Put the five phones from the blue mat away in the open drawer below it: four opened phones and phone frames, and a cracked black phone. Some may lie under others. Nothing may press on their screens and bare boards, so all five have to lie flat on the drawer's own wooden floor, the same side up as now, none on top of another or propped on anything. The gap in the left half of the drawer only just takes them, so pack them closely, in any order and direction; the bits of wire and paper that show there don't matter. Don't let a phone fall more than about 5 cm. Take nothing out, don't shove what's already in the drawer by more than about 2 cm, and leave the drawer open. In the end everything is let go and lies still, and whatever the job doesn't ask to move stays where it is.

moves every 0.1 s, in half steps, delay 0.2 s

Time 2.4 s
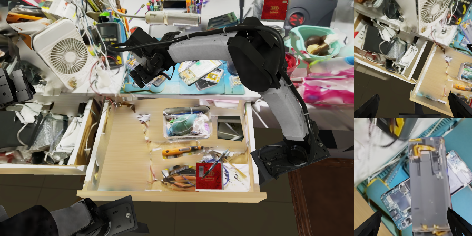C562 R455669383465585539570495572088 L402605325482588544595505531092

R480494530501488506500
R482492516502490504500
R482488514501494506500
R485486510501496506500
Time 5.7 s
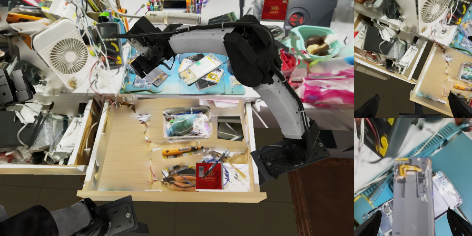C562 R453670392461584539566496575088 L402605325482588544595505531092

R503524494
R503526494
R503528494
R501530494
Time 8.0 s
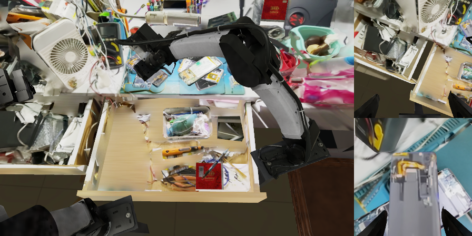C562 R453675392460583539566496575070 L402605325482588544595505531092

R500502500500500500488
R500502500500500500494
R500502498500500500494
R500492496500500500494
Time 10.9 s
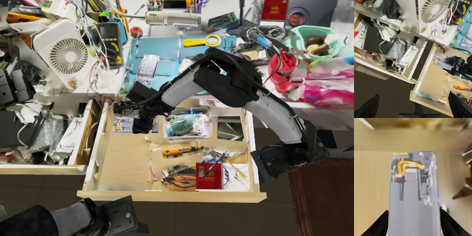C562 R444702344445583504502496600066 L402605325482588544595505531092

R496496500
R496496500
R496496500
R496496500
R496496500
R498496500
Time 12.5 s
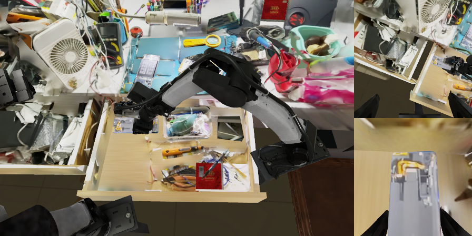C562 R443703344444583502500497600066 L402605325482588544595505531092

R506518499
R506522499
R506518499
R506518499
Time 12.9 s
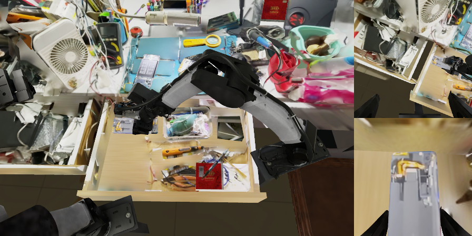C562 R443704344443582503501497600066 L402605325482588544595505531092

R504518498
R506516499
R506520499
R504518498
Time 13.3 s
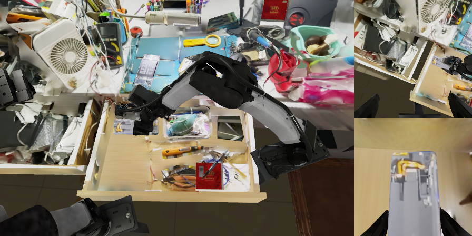C562 R443707344443582503501497600066 L402605325482588544595505531092

R506522499
R500500500500500500500
hold
hold
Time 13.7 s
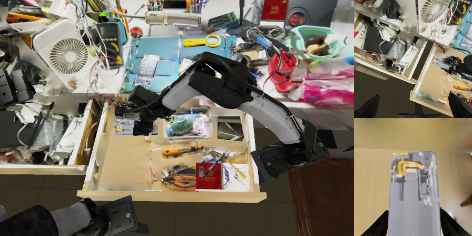C562 R442707345442582503501497600066 L402605325482588544595505531092

hold
R500500500500500500514
R500500500500500500510
R500500500500500500505
hold
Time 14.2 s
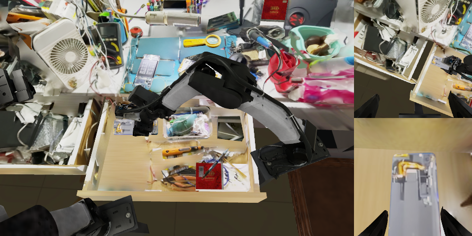C562 R442707345442581503500497600073 L402605325482588544595505531092

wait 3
R498492498
R495486495
R493470493
R491454493
R487418492
R485386490
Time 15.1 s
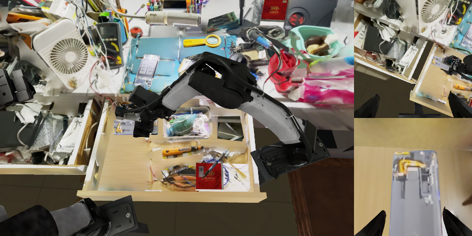C562 R443708344443582502500497600076 L402605325482588544595505531092

R475338491505502511500
R469302488504502515500
R492296497506502515500
R517302510506502517500
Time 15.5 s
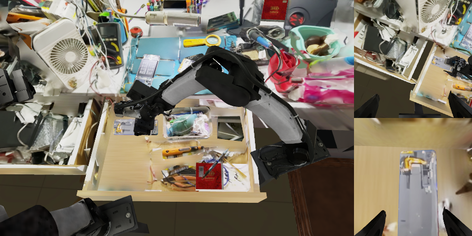C562 R446698343448586500500500600076 L402605325482588544595505531092

R563340530506504515500
R604384540503504510500
R637436550
R643460551
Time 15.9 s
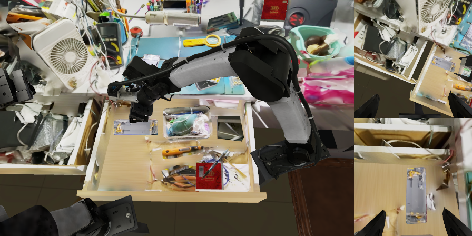C562 R450671344443582502501498600076 L402605325482588544595505531092

R640470545
R636470542502494502500
R634472542504490504500
R634476544504488504500
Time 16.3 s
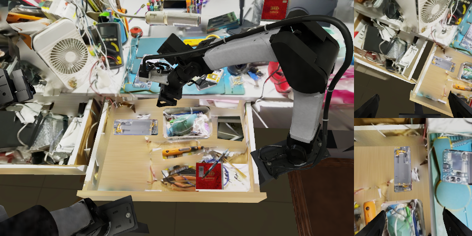C562 R474666355444583504506499600076 L402605325482588544595505531092

R629482549504480504514
R625486553504472504514
R599490562505450505507
R572488573509432505500
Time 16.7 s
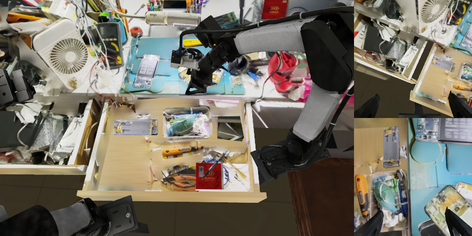C562 R499665366446584502506501600086 L402605325482588544595505531092

R515490576515420510500
R484496567519418512500
R468496551519424512500
R467496542517432510500
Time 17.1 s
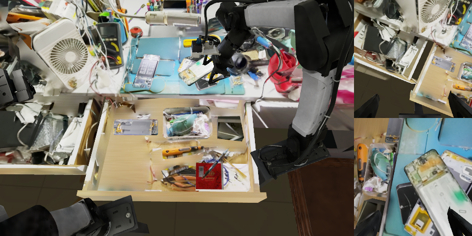C562 R514666378451586484481507598089 L402605325482588544595505531092

R472496535515444508500
R476498529513454508500
R482500518511466505500
R487500511510476503500
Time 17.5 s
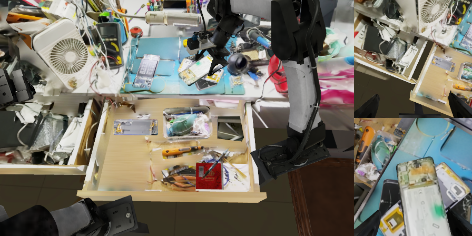C562 R512667386455585472451503587089 L402605325482588544595505531092

R490498503506484501500
R492496499504490498500
R492498497502492498500
R493500495500494496500
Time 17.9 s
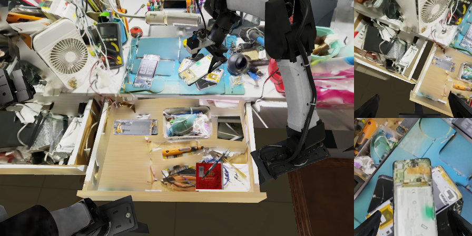C562 R511667388456585471443498582089 L402605325482588544595505531092

R493500495
R493500493
R495500493
R495498493
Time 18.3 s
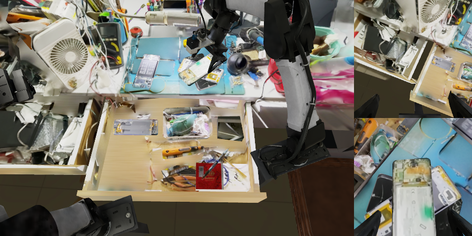C562 R511667389456585470441498581089 L402605325482588544595505531092

R495498493
R495498493
R495498493
R495498493
R494498497
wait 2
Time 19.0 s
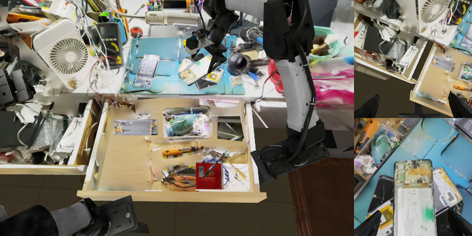C562 R511667388457585470440499580089 L402605325482588544595505531092

hold
hold
hold
hold
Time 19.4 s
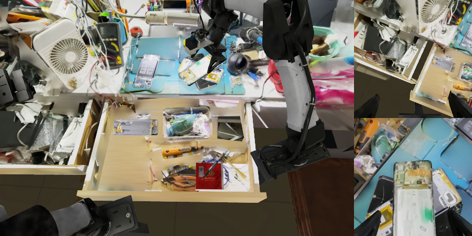C562 R511667388458585470440499580089 L402605325482588544595505531092

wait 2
R503504494
R505508491498496500500
R505510489
R506514487
R508520485496496500500
R508520483
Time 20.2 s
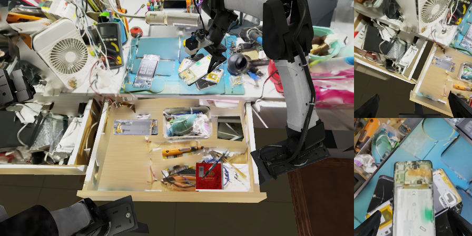C562 R511667388458586470439498579089 L402605325482588544595505531092

R508522483
R508526485
R508524485
R508522487
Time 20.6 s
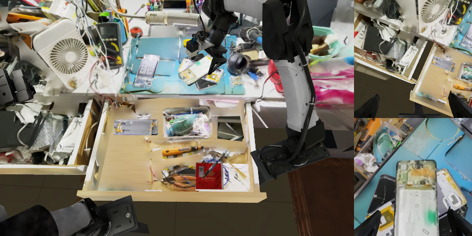C562 R511669387459585468438499578089 L402605325482588544595505531092

R505524489
R505522489
R505524489
R508528487
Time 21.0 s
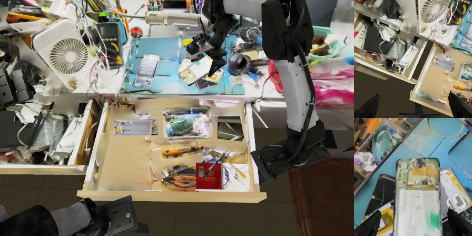C562 R511671387458585469438498578089 L402605325482588544595505531092

R508528487
R508530487494500497500
R506530487494500497500
R508528487
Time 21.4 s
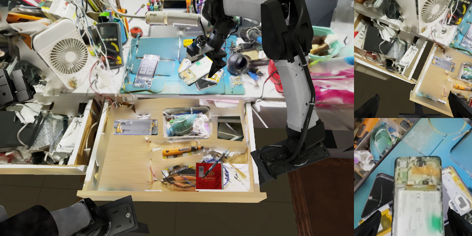C562 R512673387458585469438498578089 L402605325482588544595505531092

R508534487494500497500
R500500500500500500500
R500500500
hold
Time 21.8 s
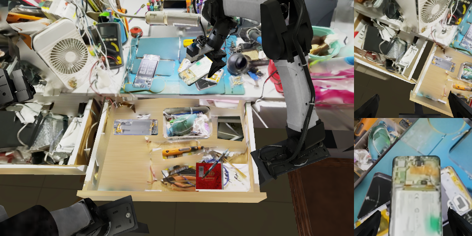C562 R511673387458585470437497578089 L402605325482588544595505531092

hold
hold
hold
R500502500500500500494
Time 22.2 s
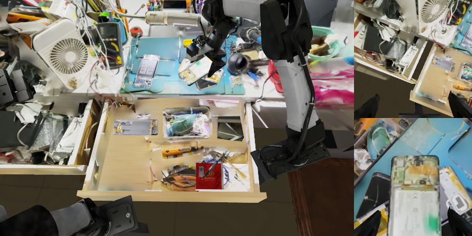C562 R511673388458585470437496578089 L402605325482588544595505531092

R500502500500500500494
R500502500500500500488
R500502500500500500488
R500500500500500500488
R500502498500500500488
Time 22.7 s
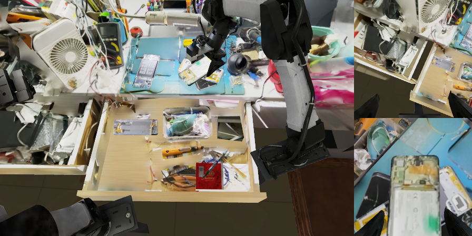C562 R511673388458585470437496578077 L402605325482588544595505531092

R500502500500500500488
R500502498500500500488
R500502498500500500494
R500502498500500500494
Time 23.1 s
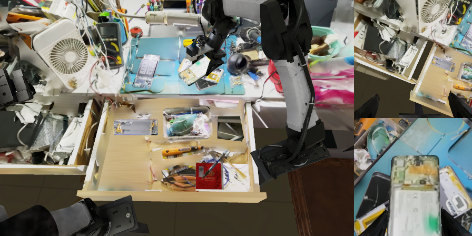C562 R511673388458585470437496578069 L402605325482588544595505531092

R498490498500504500494
R496480498500508500504
R491450493500518500500
R483420490500528500500
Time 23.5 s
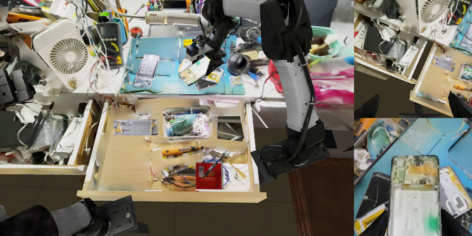C562 R511673388458585470437496578069 L402605325482588544595505531092

R489404458502548500500
R496396433504566504500
R504418396498580504500
R508448378492588503500
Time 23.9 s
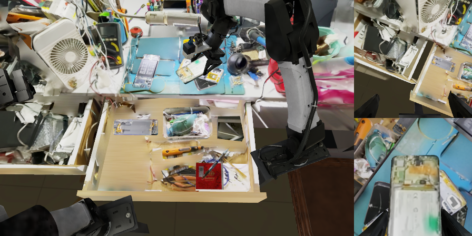C562 R509668385455586477448496586069 L402605325482588544595505531092

R480484365484580498500
R451506365482572498500
R417516382484556498500
R410520395484548496500
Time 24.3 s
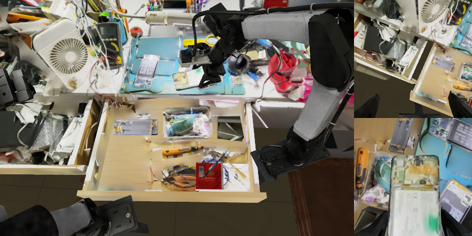C562 R503661365448585498480490597069 L402605325482588544595505531092

R399518418490538497500
R392524427492532497500
R384530438494526497500
R369514446500522504500
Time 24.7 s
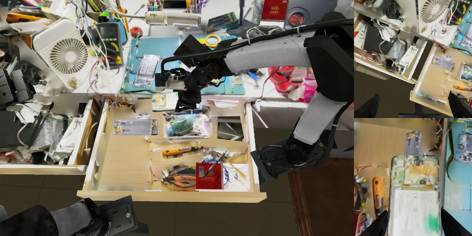C562 R484666345450586501493495600069 L402605325482588544595505531092

R361510451501518508500
R361514449501514508500
R373530453501514506500
R382540458501512506500
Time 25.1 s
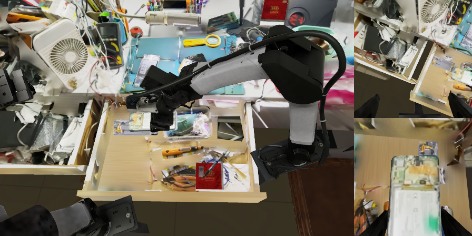C562 R463674332452588502496496600069 L402605325482588544595505531092

R411554473501512506500
R435564488501510508500
R463562504501510506500
R479558510501508506500
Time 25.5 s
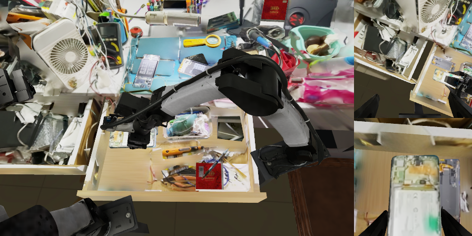C562 R446686322452588501497497600069 L402605325482588544595505531092

R483540510503508506500
R489532509501506506500
R495522507502504504500
R497516506
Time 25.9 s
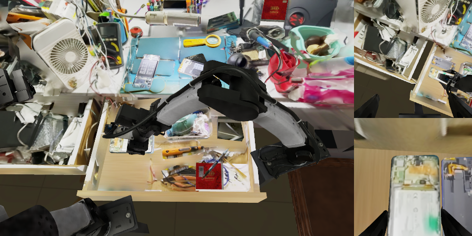C562 R443698322451587503499497600069 L402605325482588544595505531092

R500506504
R502500504
R500496504
R500496504
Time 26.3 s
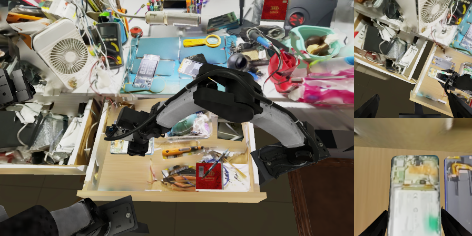C562 R443701323451587503500496600069 L402605325482588544595505531092

R502496504
R502496504
R502496504
R502496504
R502496504
R504498504
R504498504
R502496502
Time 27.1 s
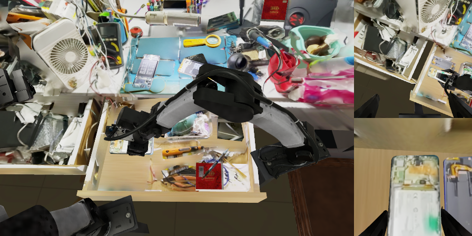C562 R442701323450587503500496600069 L402605325482588544595505531092

R500494502
R498492502
R498492502
R498492502
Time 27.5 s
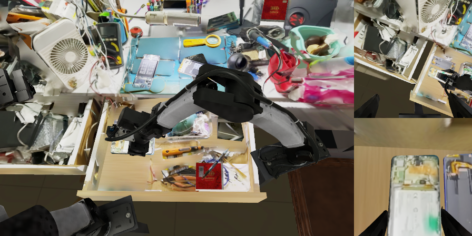C562 R443702323450587504501496600069 L402605325482588544595505531092

R498492502
R498492502
R498492502
R498492502
R496492502
R496492502
R496492502
R496492502
R496490502
R496498502
R496504500500498502500
R496506500
R500514498500496500500
R502520498
R504524498
R508530497500496496500
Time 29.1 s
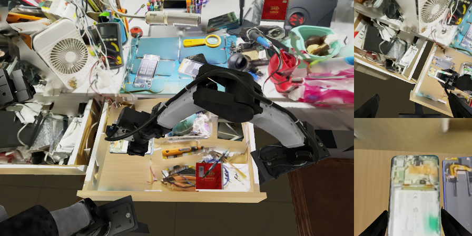C562 R442701323449586504501496600069 L402605325482588544595505531092

R510538497501496494500
R512542497499496492500
R514548498499496492500
R512548497499496494500
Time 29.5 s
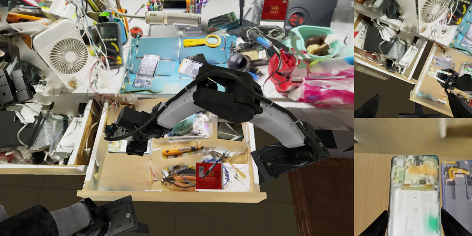C562 R441701323447585504501495600069 L402605325482588544595505531092

R508542497501496494500
R511542495501496494500
R512546497501496494500
R510542497499496494500
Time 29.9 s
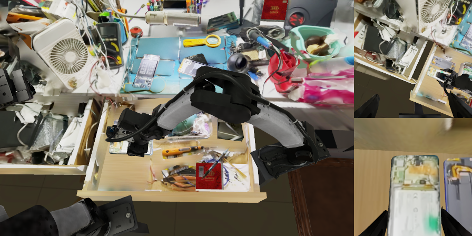C562 R441703323448585504501495600069 L402605325482588544595505531092

R514546498499496492500
R514548498499496492500
R510544497501496494500
R509536495501496494500
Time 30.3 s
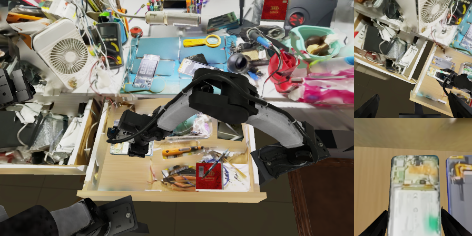C562 R442706323448585504501495600069 L402605325482588544595505531092

R508530497500496496500
R508526499500496496500
R510528497499496494500
R512530497499496494500
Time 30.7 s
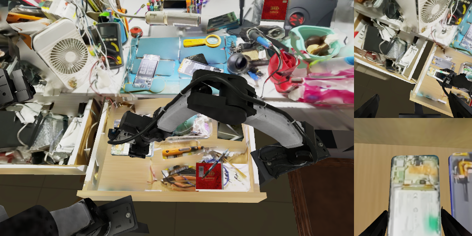C562 R442707323448585504501495600069 L402605325482588544595505531092

R512528497499496494500
R513530495499496494500
R511530495499496494500
R513530495499496494500
R513530495499496494500
R513530495499496494500
R513530495499496494500
R513530495499496494500
R511526495499496494500
R500500500500500500500
